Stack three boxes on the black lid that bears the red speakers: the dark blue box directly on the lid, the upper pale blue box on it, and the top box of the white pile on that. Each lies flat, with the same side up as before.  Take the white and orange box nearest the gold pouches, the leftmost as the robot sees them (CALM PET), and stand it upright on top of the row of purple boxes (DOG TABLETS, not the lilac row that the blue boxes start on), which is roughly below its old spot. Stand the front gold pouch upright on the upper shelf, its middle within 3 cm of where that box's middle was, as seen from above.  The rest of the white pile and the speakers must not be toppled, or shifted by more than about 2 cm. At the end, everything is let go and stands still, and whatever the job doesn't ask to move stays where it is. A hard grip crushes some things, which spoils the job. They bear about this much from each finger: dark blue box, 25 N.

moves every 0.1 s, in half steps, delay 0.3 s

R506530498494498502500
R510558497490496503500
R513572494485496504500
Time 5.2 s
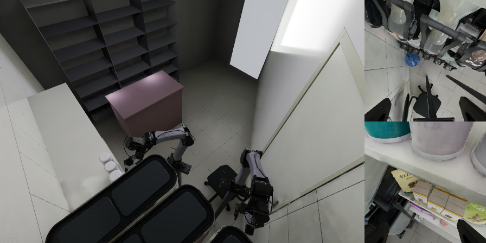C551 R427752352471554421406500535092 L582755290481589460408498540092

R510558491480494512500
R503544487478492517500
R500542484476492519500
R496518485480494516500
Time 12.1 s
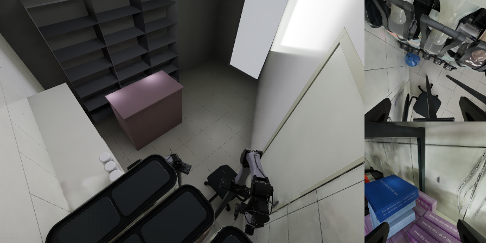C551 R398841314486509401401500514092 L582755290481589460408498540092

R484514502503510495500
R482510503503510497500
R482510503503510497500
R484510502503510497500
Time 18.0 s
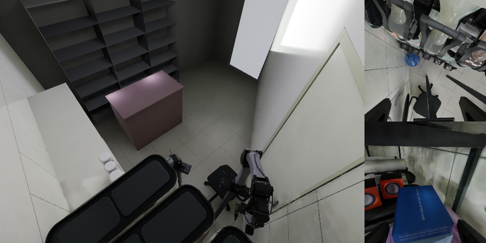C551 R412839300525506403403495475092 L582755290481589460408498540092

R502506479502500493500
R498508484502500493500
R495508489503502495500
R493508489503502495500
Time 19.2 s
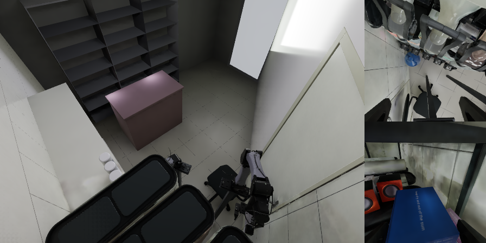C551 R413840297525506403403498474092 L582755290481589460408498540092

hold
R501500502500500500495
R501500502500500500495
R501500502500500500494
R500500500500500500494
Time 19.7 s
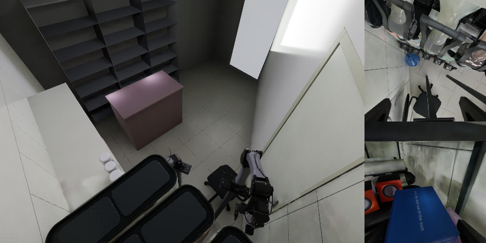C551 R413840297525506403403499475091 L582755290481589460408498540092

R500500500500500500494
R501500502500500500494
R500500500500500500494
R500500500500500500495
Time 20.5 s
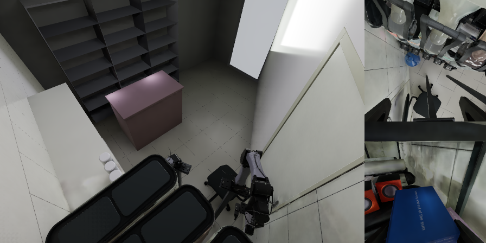C551 R413840297525506403403499475082 L582755290481589460408498540092

R501478502490500494500
R501478502488500495500
R500482500490500501500
R499480498493498504500
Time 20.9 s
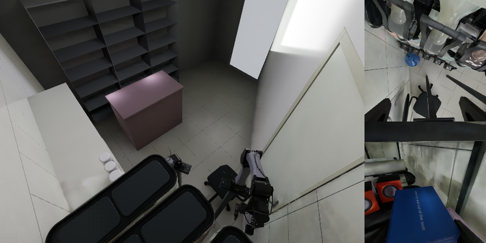C551 R413840297525506403403500475082 L582755290481589460408498540092

R499482498493498506500
R498482499493498506500
R498482499494498508500
R498486499496500507500
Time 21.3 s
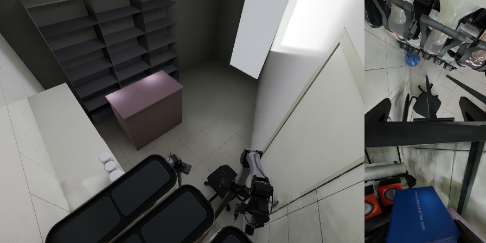C551 R413840297524503403403504476082 L582755290481589460408498540092

R500492500497500505500
R500494500
R500494500
hold
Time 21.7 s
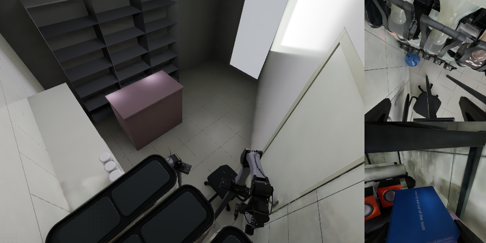C551 R413838296524502403403502476082 L582755290481589460408498540092

hold
hold
R477498521500506500500
R455496539500512500500
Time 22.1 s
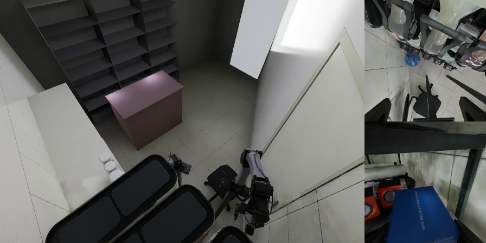C551 R413838296524501403403501476082 L582755290481589460408498540092

R443496549500516500500
R431490565499520502500
R434484570497520505500
R455482554497516505500
R463470556496514507500
R466454559497512511500
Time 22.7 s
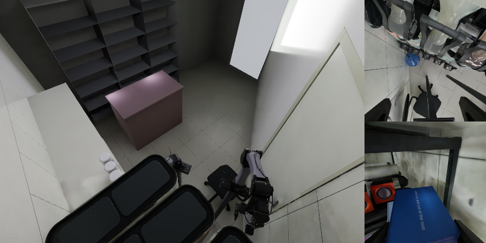C551 R406838302518501402402501482082 L582755290481589460408498540092

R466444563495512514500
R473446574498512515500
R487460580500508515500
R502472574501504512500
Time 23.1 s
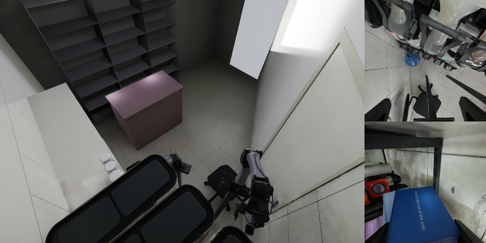C551 R399838313508502400400501492082 L582755290481589460408498540092

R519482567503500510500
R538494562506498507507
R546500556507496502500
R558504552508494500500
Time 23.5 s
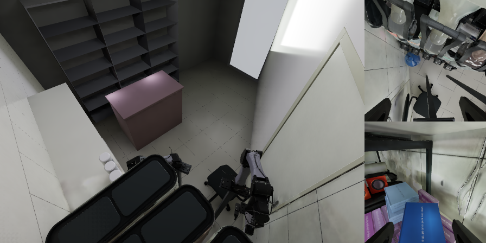C551 R397837325501503400400500499079 L582755290481589460408498540092

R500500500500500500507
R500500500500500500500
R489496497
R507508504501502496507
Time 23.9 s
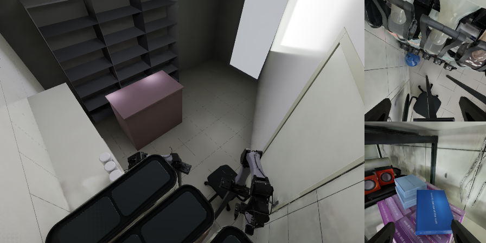C551 R404839333500507400400500500076 L582755290481589460408498540092

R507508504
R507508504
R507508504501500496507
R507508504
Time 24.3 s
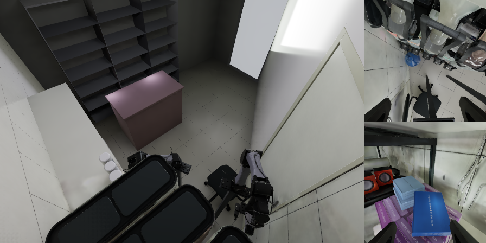C551 R402838333500506400400497500073 L582755290481589460408498540092

R507508502
R505508503501500496507
R505508503
R502508501
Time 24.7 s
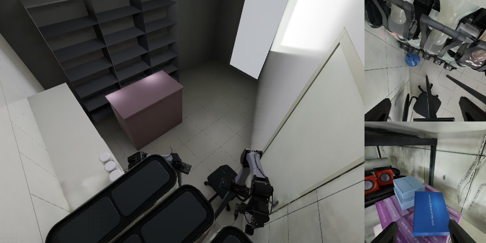C551 R402838333500506400400497500069 L582755290481589460408498540092

R502508501501500496507
R502506499
hold
R500500500501500498507
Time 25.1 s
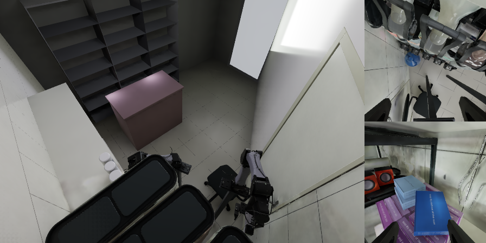C551 R403838333500506400400498500066 L582755290481589460408498540092

hold
hold
R500500500501500498507
hold
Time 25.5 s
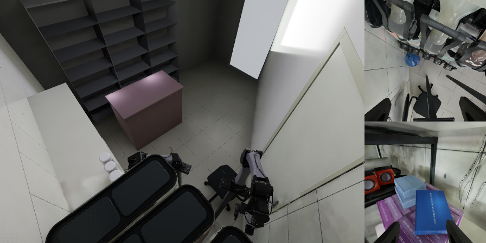C551 R403839333500506400400499500063 L582755290481589460408498540092

hold
R498496499501500502514
R498494499
R496492499499500504494
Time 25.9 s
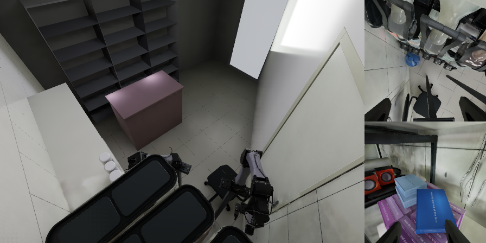C551 R403839333500507400400501500060 L582755290481589460408498540092

R496492499499500504494
R496492499499500504494
R496492499
R496492499499500502495
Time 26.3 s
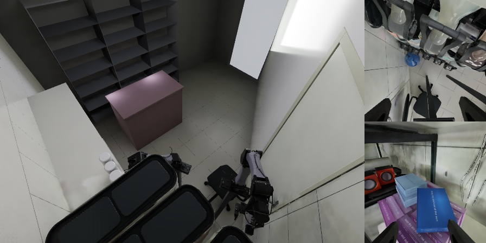C551 R404840333500507400400501500065 L582755290481589460408498540092

R496492499
R496492499
R496492499
R498492499
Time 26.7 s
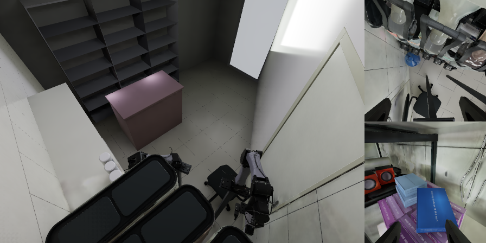C551 R404840333500507400400501500060 L582755290481589460408498540092

R482498497503498503518
R469504494507496502518
R463512494513494501515
R469522494517492495505
R482532497520492488507
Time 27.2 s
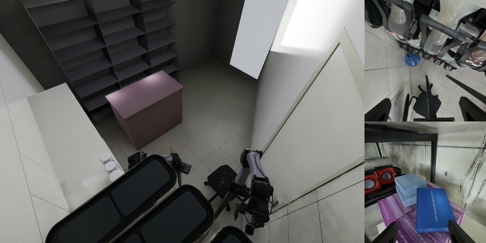C551 R403840333500508400400500500072 L582755290481589460408498540092

R492540500519494486505
R497540503517496485500
R503532503513496488500
R505526503511496489505
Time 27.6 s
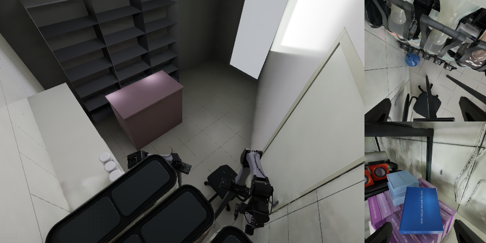C551 R396841331503514401400499497085 L582755290481589460408498540092

R507526504511496487505
R507526504509494487500
R509526504509494487500
R509524504507494488500
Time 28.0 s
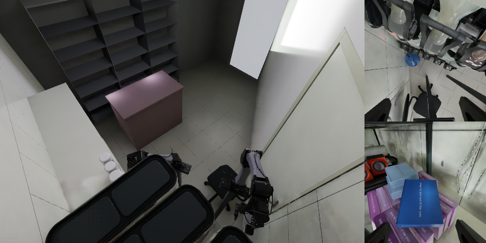C551 R396844331505520402400503496088 L582755290481589460408498540092

R514524505505496488500
R514520505503498489500
R514520505502498491500
R511518503502498491500
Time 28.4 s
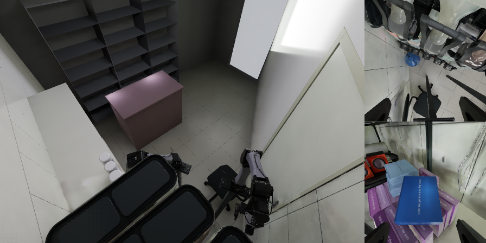C551 R395846331507523403400506494091 L582755290481589460408498540092

R511518503502498491500
R509516504500498494500
R507514502
R507514502
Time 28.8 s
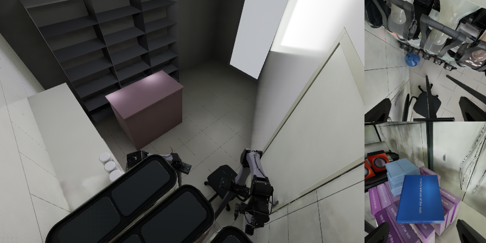C551 R396846332508524403400507494091 L582755290481589460408498540092

R507512502
R507510502
R504504501
hold
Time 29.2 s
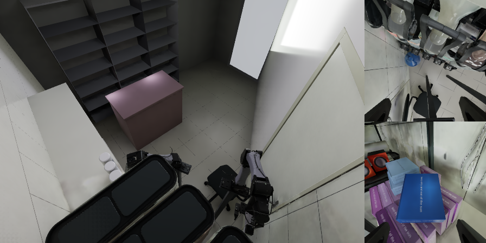C551 R396847332509525404401508493091 L582755290481589460408498540092

hold
hold
hold
hold
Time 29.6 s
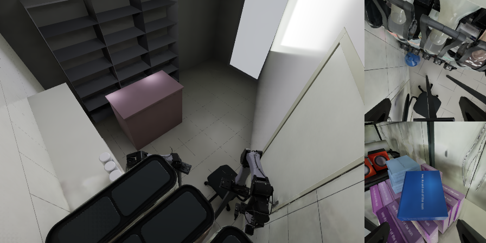C551 R397849332509525404401510493091 L582755290481589460408498540092

R505500482
R509504466
R509506466
R512508461
R513510463
R507512467
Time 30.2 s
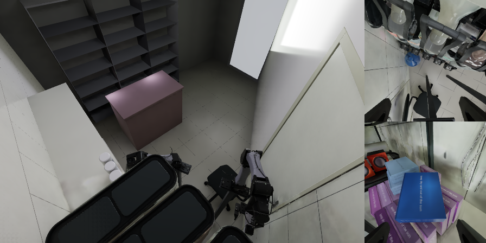C551 R396848331509524403401509493091 L582755290481589460408498540092

R505512472
R501512473504504501500
R497508474504504501500
R496506476505506503500
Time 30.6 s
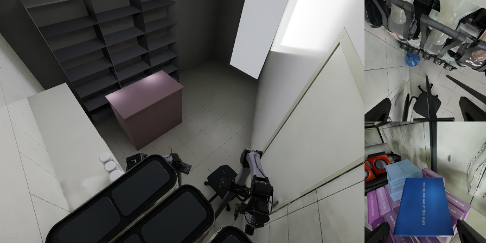C551 R398849326511522403401509491091 L582755290481589460408498540092

R494510477504506501500
R492512479506506500500
R493514483506506500500
R492508486507506502500
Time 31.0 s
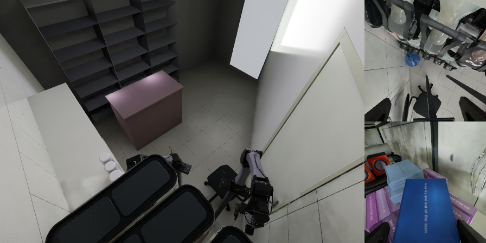C551 R399849324511522403401511491091 L582755290481589460408498540092

R490504486505506505500
R488502487504506505500
R490500486504504505500
R490502488504504505500
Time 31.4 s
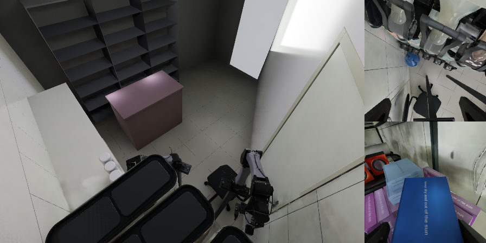C551 R399851323511523403401513492091 L582755290481589460408498540092

R493502489503504503500
R494500493
R495500497
hold
